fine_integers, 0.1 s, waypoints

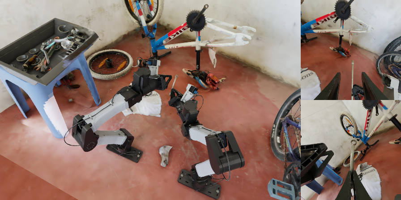R 291 56 270, 72 68 13, 59 -51 -63, 7. L 296 103 341, 93 -32 -15, -24 -88 40, 45. Camera -431 -162 983, 62 30 -72, 43 -90 -1
29062,5649,27031,-15972,-478,-13676,675,29627,10252,34145,20766,909,16582,4491

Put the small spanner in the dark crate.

29152,5634,27015,-16078,-525,-13636,0,30193,8881,31952,20665,940,16222,4498
